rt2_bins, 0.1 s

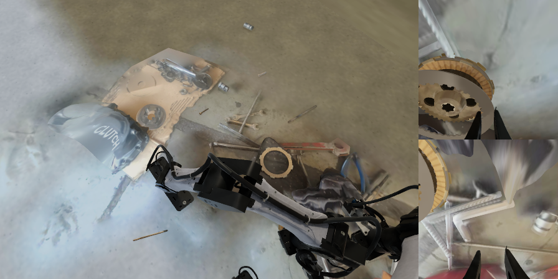R 336 -266 82, -1 0 -100, 96 -28 -1, 25. L 194 -142 60, -2 2 -100, -94 33 3, 13. Camera 0 0 812, 24 32 -92, 79 -61 0

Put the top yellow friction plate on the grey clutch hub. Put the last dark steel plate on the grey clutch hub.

0 128 128 128 128 128 128 183 128 128 126 128 128 128 255
